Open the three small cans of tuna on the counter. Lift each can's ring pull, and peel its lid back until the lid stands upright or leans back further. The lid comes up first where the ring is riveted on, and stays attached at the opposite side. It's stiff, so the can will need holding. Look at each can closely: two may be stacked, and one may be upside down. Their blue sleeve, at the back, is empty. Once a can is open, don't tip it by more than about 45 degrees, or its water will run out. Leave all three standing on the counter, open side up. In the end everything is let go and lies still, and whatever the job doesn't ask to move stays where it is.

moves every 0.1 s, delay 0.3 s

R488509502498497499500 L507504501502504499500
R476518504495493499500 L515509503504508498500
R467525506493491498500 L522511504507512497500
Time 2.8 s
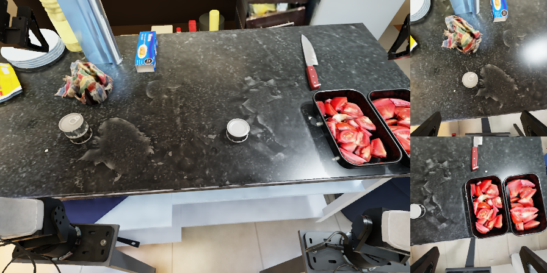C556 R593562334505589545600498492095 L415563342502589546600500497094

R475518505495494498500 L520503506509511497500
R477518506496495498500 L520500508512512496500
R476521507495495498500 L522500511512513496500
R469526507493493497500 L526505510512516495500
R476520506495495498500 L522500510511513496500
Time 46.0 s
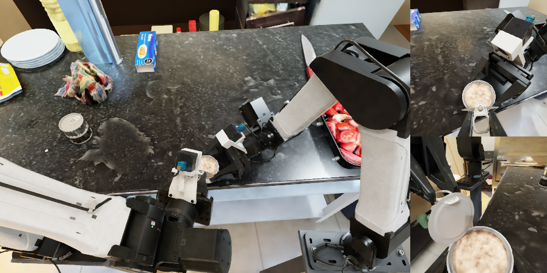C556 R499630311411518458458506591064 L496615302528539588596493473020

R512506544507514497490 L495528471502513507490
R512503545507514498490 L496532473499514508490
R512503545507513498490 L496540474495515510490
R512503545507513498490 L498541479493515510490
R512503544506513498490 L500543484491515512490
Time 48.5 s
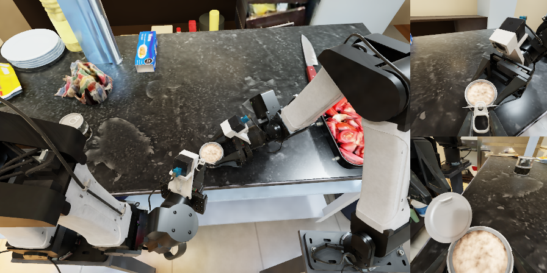C556 R502633325407525473472500596064 L497620313538521590592499462020

R500501495 L504498498
R500501495 L503498498499501497490
R500501495 L503498498499501497490
R500501496 L502499499499500497490
R500501496 L502499499499500497490
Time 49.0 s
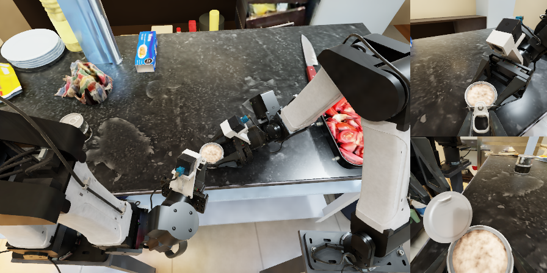C556 R502633324407525473472501596064 L497620313538521590592501461020

R500500496 L502498499499500497490
R500500496 L502499499499500497490
R500500496 L502499499499500497490
R500501496 L502499499
R500501496 L502499499
R500500496 L502499499
R500500496 L502499499
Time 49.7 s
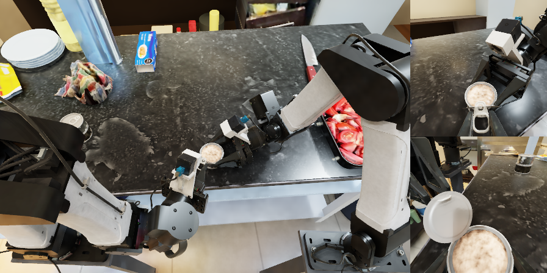C556 R502633324407525473472502596064 L497620313538521590592501461020

R500501496 L502499499
R500500496 L502499499499500498521
R500500496 L502499499499500498521
R500500496 L501499500499500498518
R500500498 L494500504501497500500
R501499506504502500490 L491496506502494499500
R501500508504502500490 L491494506503494498500
R501499507504502500490 L489491498497494502505
R501499507503502500490 L486488491492493507505
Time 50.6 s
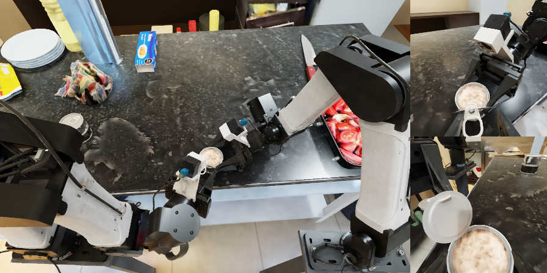C556 R502633321408524469469505595064 L500621311544524586589499455040

R496494507503501500490 L484481484487493509514
R491489507503500500490 L480484480485494514511
R476488507503497500490 L472491479484495519525
R462486507503494500490 L466495478483496523520
R465487508503495501490 L468497484487496520510
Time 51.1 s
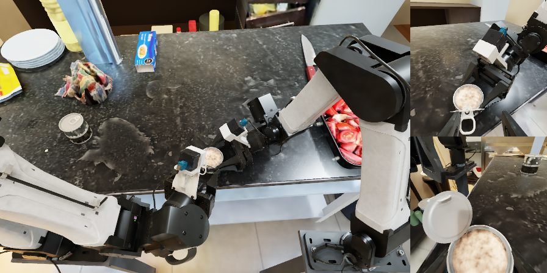C556 R502633321408524469469504595064 L502612306543533584590489458055

R463487509502494503490 L469493486488496517521
R462487509501493504490 L470492486489496516520
R457487510502492504490 L475485484489497514511
R453487506502491504490 L481486490493498510500
R454487504501491504490 L482493497497498508500
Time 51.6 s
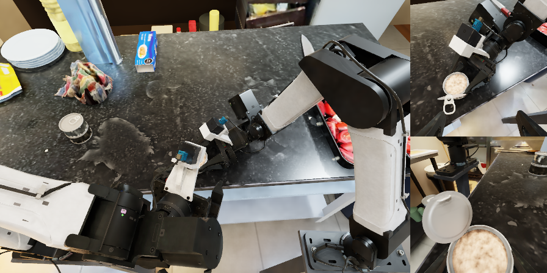C556 R489633322412528463462505593064 L496608298534556575592497461094

R456487505500491505490 L484499501500498507500
R456487505500490505490 L489498502502499505500
R458487504500491505490 L493496502502499502500
R462487503500491504490 L495494503503500501500
R472488501500493504490 L497494502
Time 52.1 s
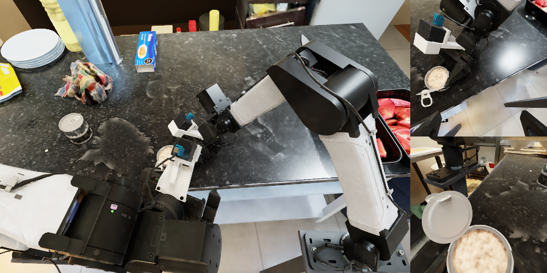C556 R471633323417529453452504588064 L492606295528565571593500463094

R477489501500493505490 L498494502
R481490501500494505490 L499496502
R482490502500494506490 L500496503
R484491501500495505490 L500497503
R486492501500495505490 L501497502
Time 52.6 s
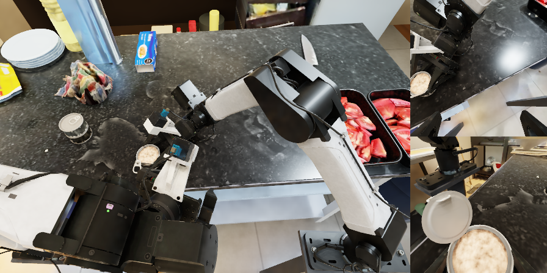C556 R459633323421529446445505584064 L491605295528565571593501463094

R489492501500496505490 L501498501
R491495501501497505490
R493498501501497505490
R493500501501497505490
R493500501501498505490
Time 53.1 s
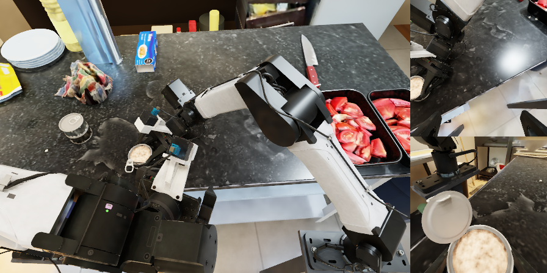C556 R455633323423528443442506582064 L491605296528563572593501463094

R495500501501498504490
R496500501501499503490
R496500501501499503490
R496500501501499503490
R496500501501499503490
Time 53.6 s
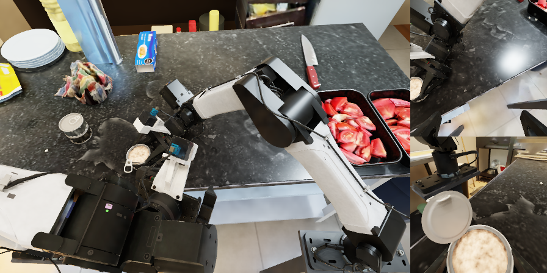C556 R454634323423527442441504581064 L491604296528563572593501463094

R497500501
R498499501
R498499501
hold
hold
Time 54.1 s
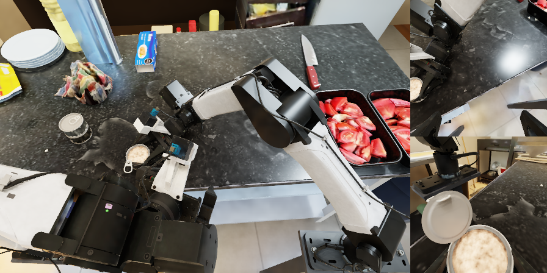C556 R453634323423525442440503580064 L491604296528563572593502463094

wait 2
R500498501
R500498501
R500497501500500500531
R500497501500500500531
R500497501500500500527
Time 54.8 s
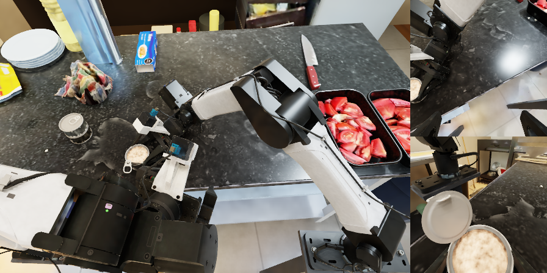C556 R453634323423525442440502580064 L491604296528563572593501463094

R501494500
R501493500
R501493499
R501494499
R510485507
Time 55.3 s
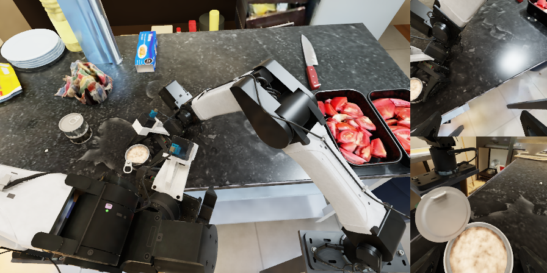C556 R453635324423527443441502581093 L491604296528563572593501463094

R520477514
R527469519
R532462526500499504500
R533459521501503505500 L487501508496498501500
R533462511501507504500 L474502516492497502500
R534465502501510503500 L462503521488496503500
R519463506505509506500 L465507515490498505500
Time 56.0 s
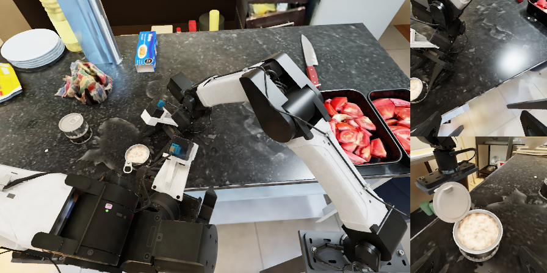C556 R461631331423530444443506582093 L491604296528563572593501463094

R514460513508510507500 L464513512489500507500
R517462518509512506500 L462517512487501509500
R525465518508515503500 L455517517485499509500
R518468517508512504500 L465513510488501507500
R517467518509512504500 L468515507487503507500
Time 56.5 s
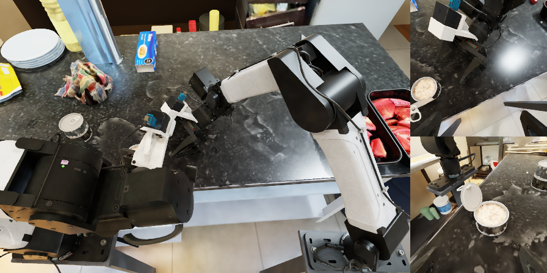C556 R474626329418530452453513587093 L480602305524571567595496471094

R519468516509513503500 L466517507485504508500
R526468514508515502500 L459517513484501507500
R520469515508512503500 L470514505486503506500
R519468517509512503500 L473515503486506505500
R521470515509513502500 L473515504484506505500
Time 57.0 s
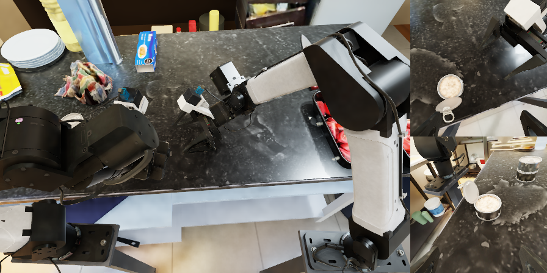C556 R484622331413535466469515594093 L464602315516579559598496480094

R528470513508515501500 L465512511484503503500
R521471513508512502500 L477508505487505502500
R521470515509512502500 L482505505487507500500
R523472514508513502500 L482503508487507499500
R529472512507515501500 L472503515486503499500
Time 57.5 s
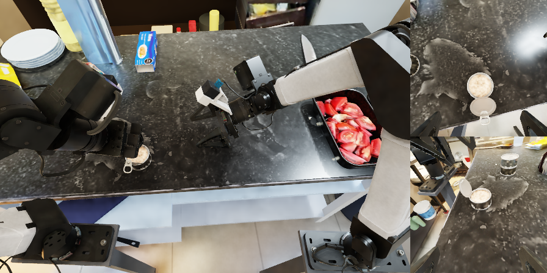C556 R494616334410539481486514598093 L448606322507588547599499487094

R522473512508512502500 L482503509489505499500
R522472513509512501500 L484503508489506498500
R524473512508512500500 L482502510488505498500
R530473511508514499500 L472500517487502498500
R524475510507512500500 L480501512490503498500
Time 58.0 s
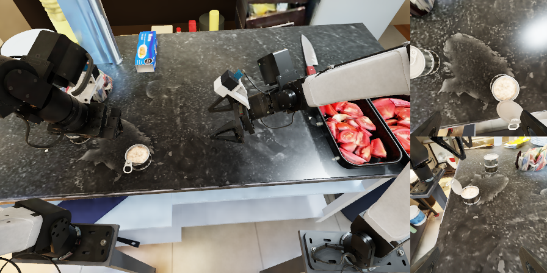C556 R503611336409542495501513599093 L438607327504594533599500488094

R525477508507512500500 L481502509490503498500
R527479508506513499500 L479502509489503498500
R532478508505515498500 L472502516487500498500
R525478508506512499500 L479503511490500497500
R525478508506512499500 L480504509489501497500
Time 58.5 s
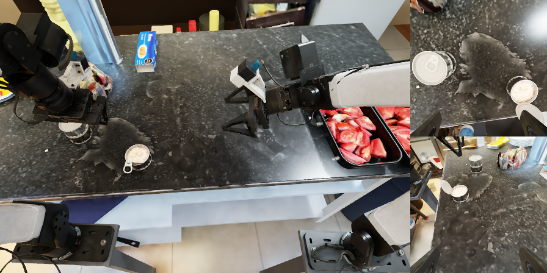C556 R513607339411545510517511598093 L426607335501598521600501491094

R529480507505513498500 L478503509488500497500
R534479508505515497500 L472504515487499498500
R538475508506517497500 L474511512488498498500
R537476507505517497500 L481516505489499498500
R535479506505516497500 L486517500490499498500
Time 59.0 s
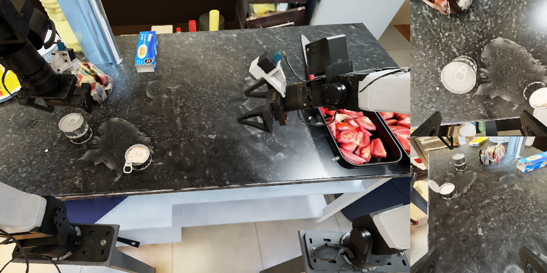C556 R524601342416548526534509593093 L413608345499600508600502495094

R524485504504511498500 L492511498493500498500
R520487504504509498500 L497506497495500498500
R518487504504508498500 L501502495497500498500
R518484505506508498500 L502501495497500498500
R516480505507507499500 L502502494497499498500
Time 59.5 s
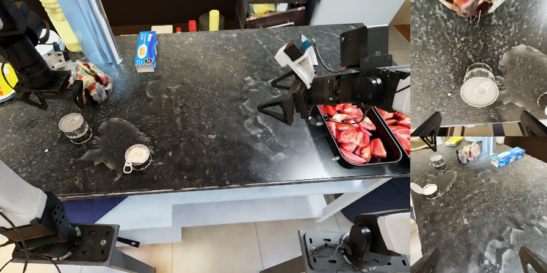C556 R535597343424552540550508586093 L406612348498600500600502496094

R514479506508506499500 L502502495497499498500
R513480506508506499500 L502502495498499498500
R512479507509505499500 L502502497
R511477507510505500500 L501501498
R511477508510505500500 L501501498
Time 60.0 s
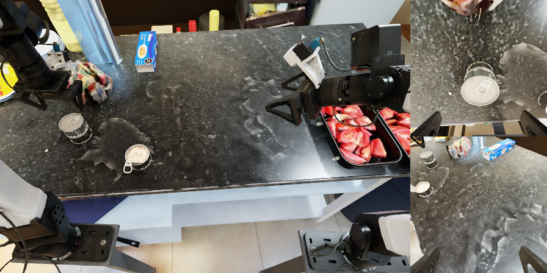C556 R541597343429556544557509581093 L406612347499600498600501496094

R508477507510504500500 L502501499
R505479506509502500500 L502501499
R503480506509501500500 L502501499
R503480507509501500500 L502501499
R503479507510501500500
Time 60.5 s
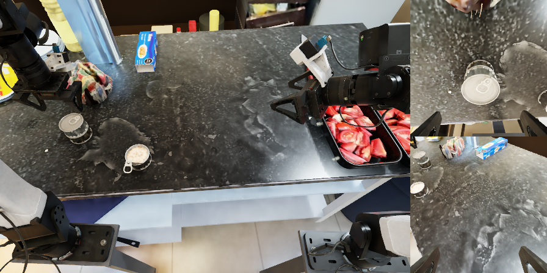C556 R543596344432556547561508579093 L406612347499600498600501496094

R503479508510501500500
R502480507510501500500
R501485506508500500500
R501492504505500500500
R501497503
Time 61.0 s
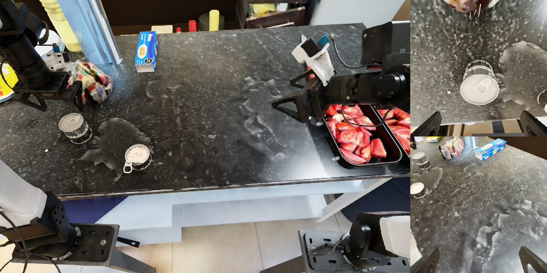C556 R544593344432555550562505579093 L406612347499600498600501496094

hold
hold
hold
hold
L499510500
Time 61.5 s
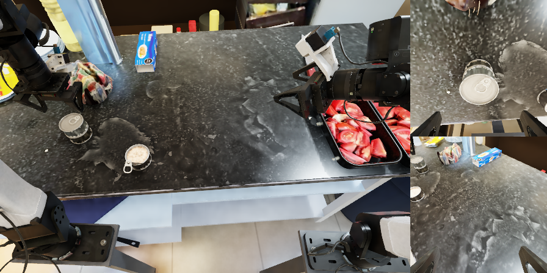C556 R544591346433552552562501578093 L406613347500600497600500496094

L499521499
L498527499
L497526503
L496520507503500501500
L496517509503500501500
L496516508
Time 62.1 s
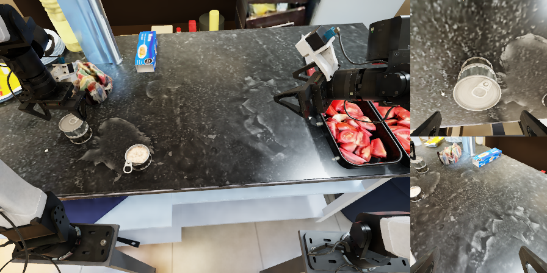C556 R544591346433552552562501578093 L407620343500600494600500496094

L496515506
L497513504
L497512504
L497512504
L497513504
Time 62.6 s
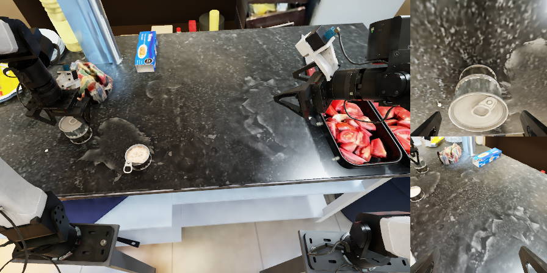C556 R544591346433552552562501579093 L407625344500600496600500496094

L497510503
L497507503
L497504503
L497504503
L497504502
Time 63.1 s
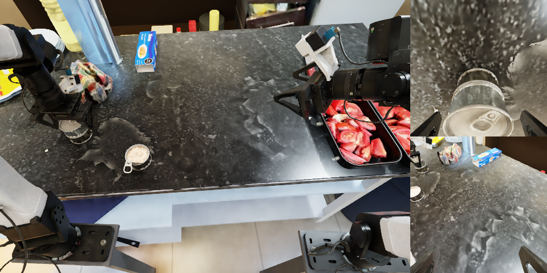C556 R544591346433552552562501579093 L407628345500600496600500496094

L497504501
L498503501
hold
hold
hold
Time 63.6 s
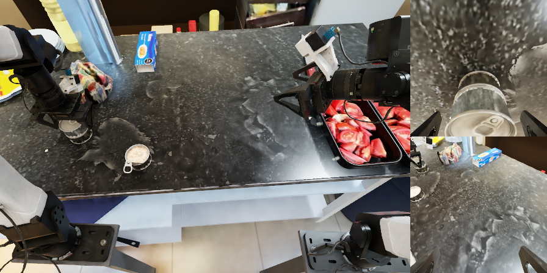C556 R544591346433552552562501579093 L406629345500600497600500497094

hold
L500500500500501500460
L500500500500501500460
L500500500500501500460
L500500500500500500460
L500500500500500500460
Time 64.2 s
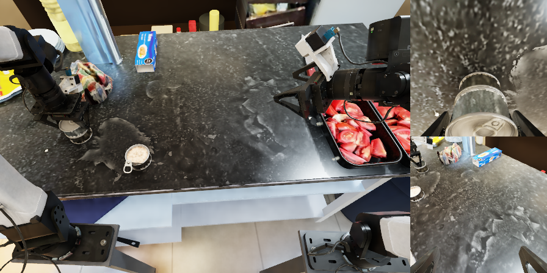C556 R544591346433552552562501579093 L406629345500600497600500497064

L500500500500500500460
L500490500
L500481500
L506475503
L513470507501498500490
L526473511502495500490
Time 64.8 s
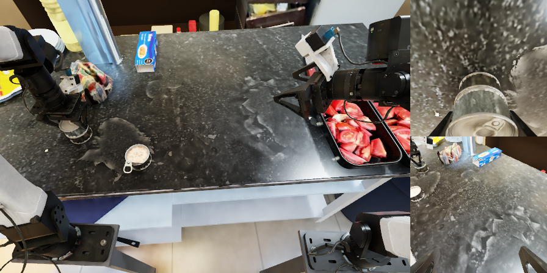C556 R544591346433552552562501579093 L406629345500600496600500497064

L538478512502493500490
L538483511501492500490
L539487509501489500490
L540490509501487500490
L543493509501487500490
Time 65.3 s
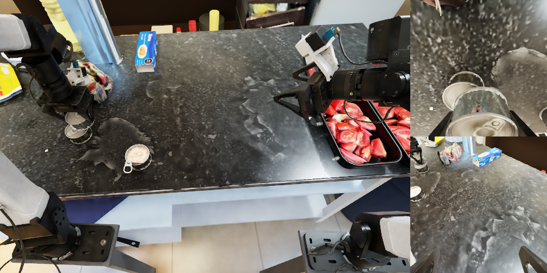C556 R544591346433552552562501579093 L416624348499600496600500497064

L546496507501487500490
L545496505501486500490
L544496505502486500490
L545497504502486499490
L546498503502486499490
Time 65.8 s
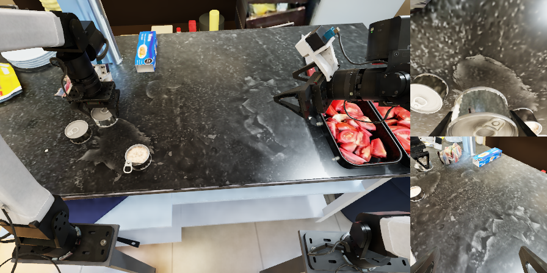C556 R544591346433552552562501579093 L433624349499600495600502505064

L546500502503486499490
L546501500503486499490
L546501498503486499490
L545502497503487499490
L545503495503487499490
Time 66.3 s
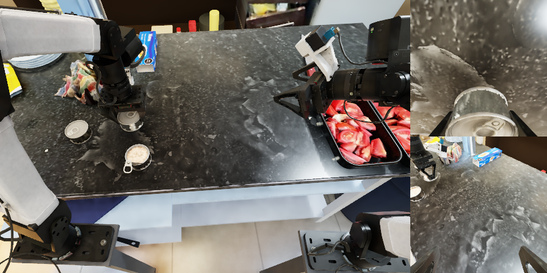C556 R544591346433552552562501579093 L450626347498600494599503515064

L544503493504487498490
L544504492504487498490
L543506490503487498490
L542509487502487499490
L535508488502488499490
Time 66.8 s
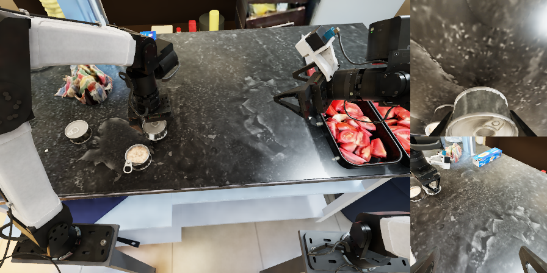C556 R544591346433552552562501579093 L467630342499600495597503524064

L528508491502489499490
L522509494502490498490
L514511497502492499490
L508512499501494499490
L504507499501496500532
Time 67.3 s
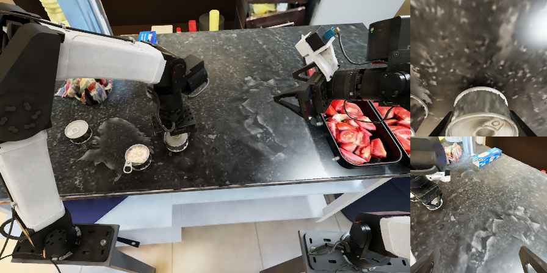C556 R544591346433552552562501579093 L480635336499600496595502532064

L503503500501497500532
L502503499500497500527
L501502498
L500502497
L500502497
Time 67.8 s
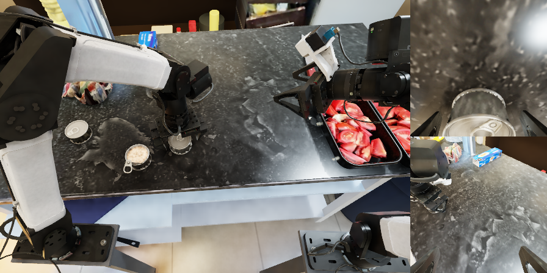C556 R544591346433552552562501579093 L482637337501600498594500535094

L500502497
L500487498
L500473498500500501500
L500462498504502501495
L501453499508504500495
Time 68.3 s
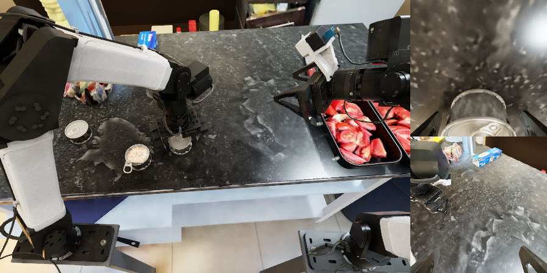C556 R544591346433552552562501579093 L482638336500600497593501537094

L499451497515507500487
L497452498520509501490
R488507500500492502500 L494458497523511502484
R477515499500484504500 L492466497524512503489
R467521499501478506500 L493471501525512503484
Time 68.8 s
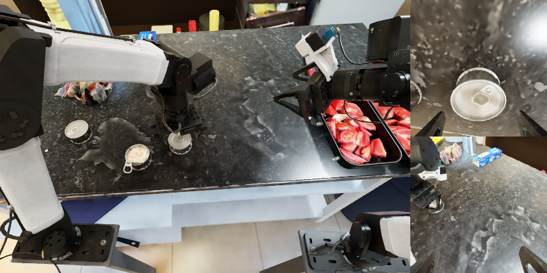C556 R544591346433552552562501579093 L483626333500600505595498532080

R461519498503474507500 L495471504527512503489
R459515497506472509500 L497473506528512502483
R459512498507471509500 L498474506529512501489
R460512497507471510500 L499478507530512501484
R459512496507471510500 L500479508530512501489
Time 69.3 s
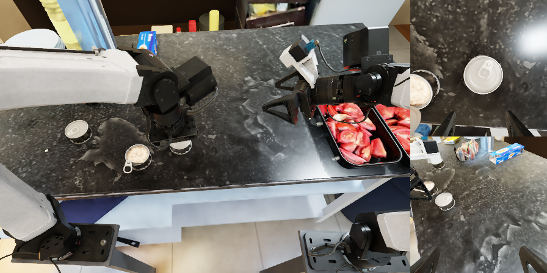C556 R535601346420550533543510590093 L480618328499596528599496516054

R460514493506471510500 L501482508530512500489
R461516492505471510500 L502483509530512499494
R462518489503471509500 L503484508531512499500
R464520487502471509500 L505485509531511498500
R465521484500471509500 L506485508531511497500
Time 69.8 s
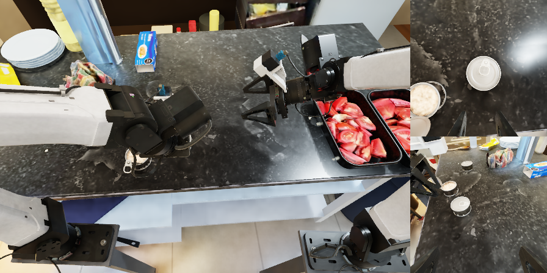C556 R520608348408540505509507599093 L478618324503585553600498497033

R466521482499471509500 L507485508531511496500
R470521478497474508500 L508481510525507495500
R475519475495478506500 L510476513519503494500
R482516474493482505500 L511473514513500493500
R491508477493489503500 L508476511510499494500
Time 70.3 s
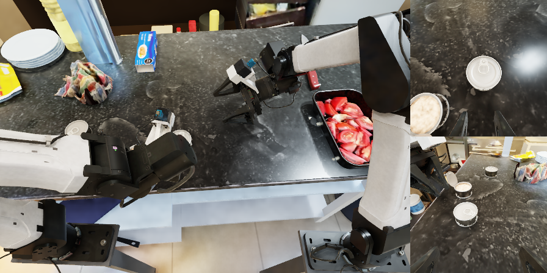C556 R505617351409532475473499596093 L476623322512568572598505479033

R494508478492493502500 L505480509508499496500
R495507479492495500500 L504482508507499496500
R493510482492496500500 L504485506506499497500
R492512484492496500500 L503490504504499498500
R493512485492497499500 L502495502
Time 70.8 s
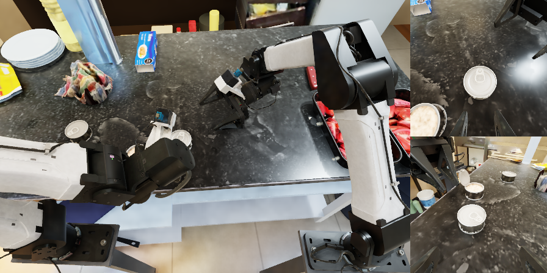C556 R500621348412528462460496591093 L479618324515561578598502479033

R493511486493497499500 L502497501
R493510487493497499500 L502498500
R493510488493497500500 L502498500
R495508488493498499500 L502499500
R497506487493499499500 L502499500
